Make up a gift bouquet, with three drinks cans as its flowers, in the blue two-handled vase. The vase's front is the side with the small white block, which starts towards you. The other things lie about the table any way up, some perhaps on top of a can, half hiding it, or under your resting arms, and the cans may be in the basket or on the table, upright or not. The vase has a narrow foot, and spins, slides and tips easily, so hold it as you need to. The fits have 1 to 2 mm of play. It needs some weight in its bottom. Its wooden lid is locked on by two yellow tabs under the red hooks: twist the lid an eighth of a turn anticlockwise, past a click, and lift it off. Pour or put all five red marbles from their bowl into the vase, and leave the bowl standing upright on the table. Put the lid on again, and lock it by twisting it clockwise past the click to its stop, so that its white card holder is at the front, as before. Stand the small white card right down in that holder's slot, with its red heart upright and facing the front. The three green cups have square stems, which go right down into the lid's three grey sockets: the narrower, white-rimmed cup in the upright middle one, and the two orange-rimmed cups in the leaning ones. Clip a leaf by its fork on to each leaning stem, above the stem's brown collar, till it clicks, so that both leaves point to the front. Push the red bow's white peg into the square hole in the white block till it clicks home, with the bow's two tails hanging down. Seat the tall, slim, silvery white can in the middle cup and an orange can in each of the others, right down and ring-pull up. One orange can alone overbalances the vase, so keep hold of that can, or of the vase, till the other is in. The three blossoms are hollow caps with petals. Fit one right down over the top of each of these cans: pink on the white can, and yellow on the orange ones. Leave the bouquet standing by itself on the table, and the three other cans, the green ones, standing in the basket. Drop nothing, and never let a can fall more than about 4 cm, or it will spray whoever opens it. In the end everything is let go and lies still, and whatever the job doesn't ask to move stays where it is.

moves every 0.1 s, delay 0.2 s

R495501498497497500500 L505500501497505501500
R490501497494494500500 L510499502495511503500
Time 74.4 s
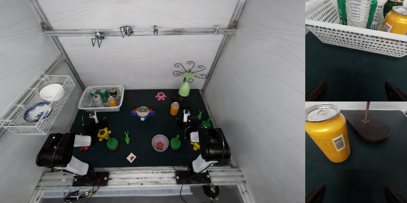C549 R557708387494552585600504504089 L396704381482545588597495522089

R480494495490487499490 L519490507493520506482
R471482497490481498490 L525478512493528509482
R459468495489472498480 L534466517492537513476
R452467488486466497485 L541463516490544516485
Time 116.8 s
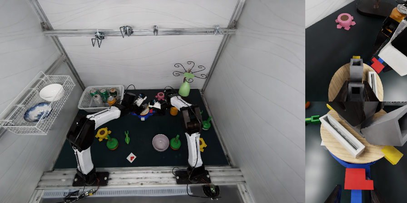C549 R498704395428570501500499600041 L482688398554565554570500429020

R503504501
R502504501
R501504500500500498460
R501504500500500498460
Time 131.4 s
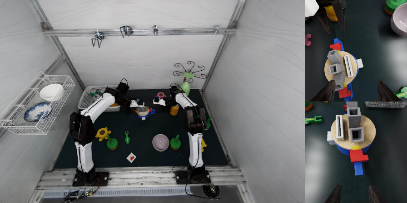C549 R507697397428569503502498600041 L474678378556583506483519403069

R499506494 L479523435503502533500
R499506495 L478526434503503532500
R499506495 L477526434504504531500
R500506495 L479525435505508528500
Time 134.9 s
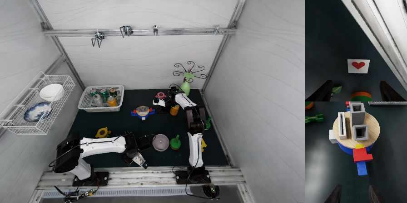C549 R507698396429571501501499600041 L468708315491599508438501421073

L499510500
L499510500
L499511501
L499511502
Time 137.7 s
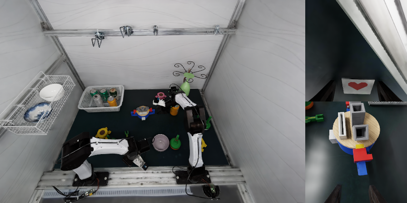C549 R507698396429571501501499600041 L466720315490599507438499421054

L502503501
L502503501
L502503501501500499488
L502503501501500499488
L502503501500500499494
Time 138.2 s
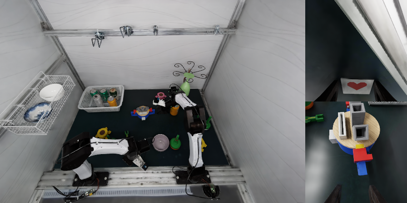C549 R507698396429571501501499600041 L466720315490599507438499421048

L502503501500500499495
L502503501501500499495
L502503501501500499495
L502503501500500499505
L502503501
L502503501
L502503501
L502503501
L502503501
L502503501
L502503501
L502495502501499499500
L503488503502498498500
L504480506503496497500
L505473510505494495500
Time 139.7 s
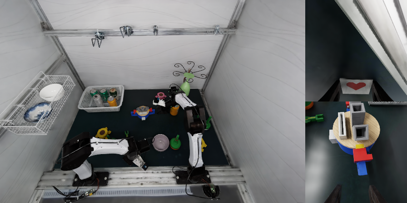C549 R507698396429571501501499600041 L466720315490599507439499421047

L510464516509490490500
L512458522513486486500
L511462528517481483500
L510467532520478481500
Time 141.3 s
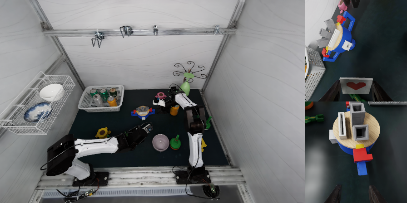C549 R507698396429571501501499600041 L478692358513555582563560450047

L510451552524473458500
L507453549523476460500
L503459543521479464500
L500461539519481466500
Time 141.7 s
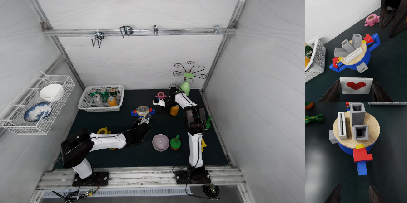C549 R507698396429571501501499600041 L481686373505536593589541480047

L499464535518483469500
L498467532517485471500
L497476527515487476500
L496484522513489480500
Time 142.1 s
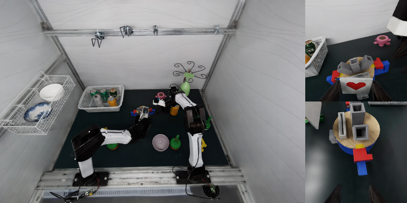C549 R507698396429571501501499600041 L482682384497522597598518499047

L497490516510492484500
L497494512508494488500
L498493509506496491500
L498493507505497494500
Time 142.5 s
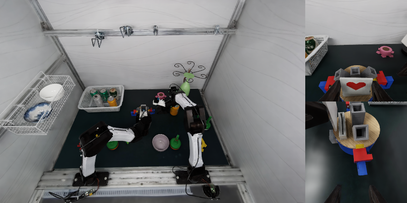C549 R507698396429571501501499600041 L481684388491516598599507508047

L499490505504498495500
L498489505504498496500
L498489504503498496500
L498490504503498496500
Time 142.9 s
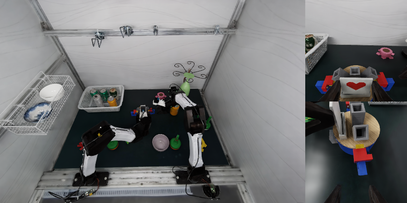C549 R507698396429571501501499600041 L481685389491515598600504508047

L498490504503498497500
L498490504503498497500
L499491504503498497500
L500492503502499498500
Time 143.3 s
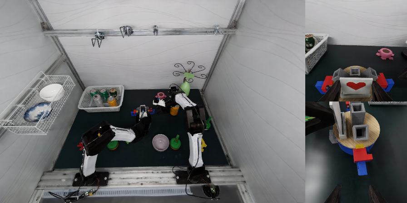C549 R507698396429571501501499600041 L481684389491514599600503509047

L500495502
hold
hold
hold
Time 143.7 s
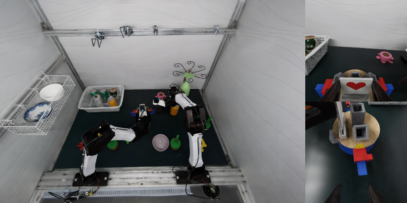C549 R507698396429571501501499600041 L481682390490513599599500510047

hold
L502501498
L503502497
L503504497
L504505497499501501500
L504506496
L504507496499502502500
L503507496
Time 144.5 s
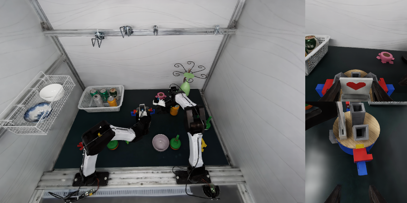C549 R507698396429571501501499600041 L481682390489513599599500511047

L503508496498501502500
L503508496498501502500
L503508496498501502500
L503508496498501503500
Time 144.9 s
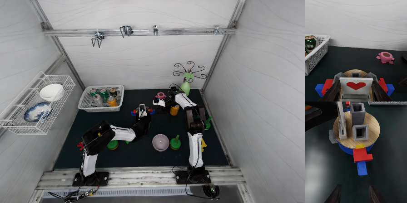C549 R507698396429571501501499600041 L481683390489512599599500511047

L503508496498501503500
L502507496498501502500
L501506497
L501505497
L501504497
L501504498
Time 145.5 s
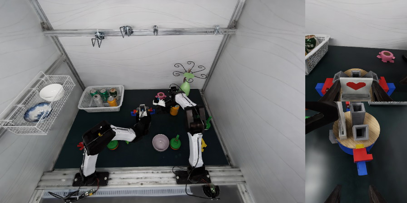C549 R507698396429571501501499600041 L481684390489513599599502511047

L500503499
L499502499
L499502499
hold
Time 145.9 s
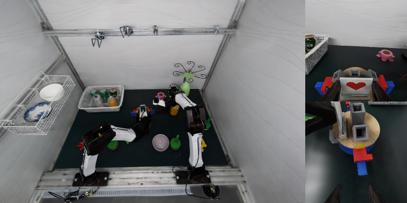C549 R507698396429571501501499600041 L481684389490514599599502510047

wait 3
L500500500
L500501500
L500502501
L499503502500500501500
L499504503
L498506503
L499507503
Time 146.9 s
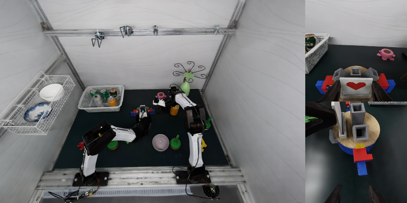C549 R507698396429571501501499600041 L481685389490514598599502510047

L499508502
L500509501
L499511501
L500511501
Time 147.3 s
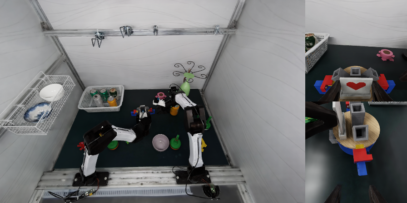C549 R507698396429571501501499600041 L481685389489513599599501510047

L500512501499501502500
L500500500500500500500
hold
hold
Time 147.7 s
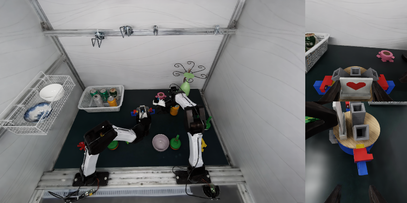C549 R507698396429571501501499600041 L481685389489512599599500511047

hold
hold
hold
hold
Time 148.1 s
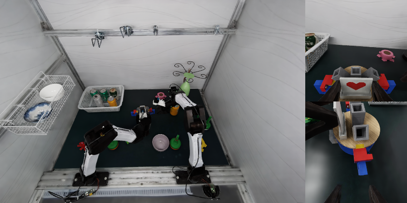C549 R507698396429571501501499600041 L481686389489513599599500511047

L501498500
L501498500
L500499501
L500500501
L500502501
L499504501
L498506502
L498507502
L498507503
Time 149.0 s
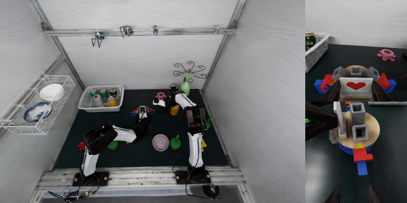C549 R507698396429571501501499600041 L481686389489513599599501511047

L498508503
L498508503
L498506503
L498504503
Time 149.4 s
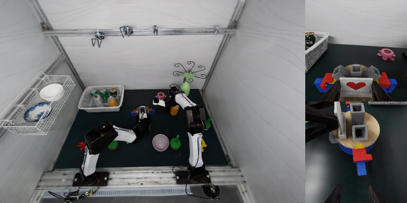C549 R507698396429571501501499600041 L481687389489513599599501511047

L498503503
L498503503
L498503503
L498503502
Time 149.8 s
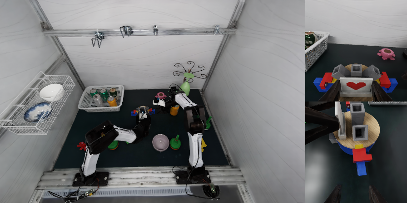C549 R507698396429571501501499600041 L480688390489513599599500511047

L498503501
L498503501
L498503501
L498503501
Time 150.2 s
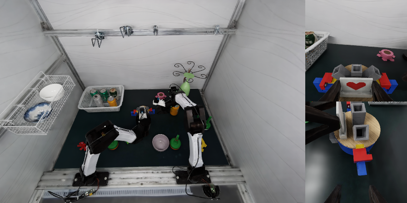C549 R507698396429571501501499600041 L480688390489512599599499511047

L499503500
L499503500
L500503500
L500503500
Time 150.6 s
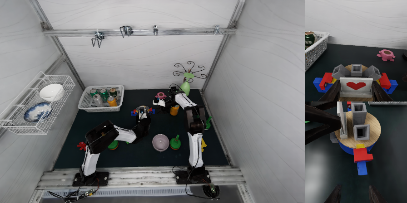C549 R507698396429571501501499600041 L480688390490512599599499511047

L500503500
L500503500
L500500500500500500500
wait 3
L500500500500500500519
L500500500500500500519
L501499500500500500512
L503493498
L504490498502501497500
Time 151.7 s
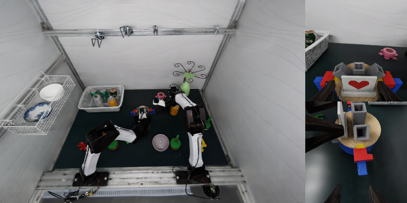C549 R507698396429571501501499600041 L479690390488514598599502511065

L504491498502501497500
R500500500500500499500 L505488493502501497500
R500500499499499498500 L507486488502501497500
R500500500499498496500 L505486482502500497500
R500499502500496495500 L503486476502499497500
R500500504500495493500 L498487474501498498500
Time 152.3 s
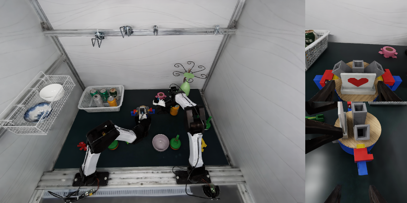C549 R507697395429571500501500600041 L481690388490514599600502509065

R501503503499494491500 L495489473500497499500
R502504502498494490500 L484490474496496502500
R502504501498493490500 L475491475493495504500
R503504500499494491500 L457492479488493507493
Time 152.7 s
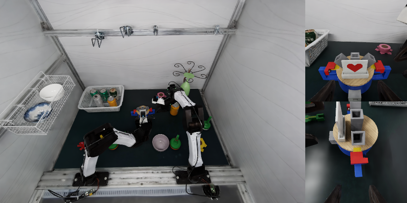C549 R506695398433574498496498600041 L481689380491515598600503508065

R503504500499495492500 L444495482484491510493
R503505499499496493500 L430497483480488511490
R502505501499497494500 L420500484476486512493
R502506499499498495500 L414504483473484511491
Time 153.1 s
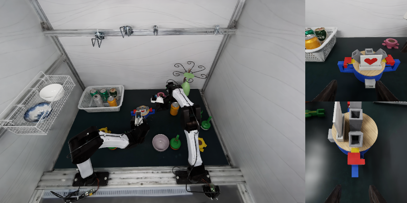C549 R505694400437577496491498600041 L469684374485526595599510513056

R502507498499499496500 L413506481470483509494
R502507498499499497500 L415505479469480506491
R502506499499499497500 L417502477468478503494
R502506498499499497500 L419503470467474501495
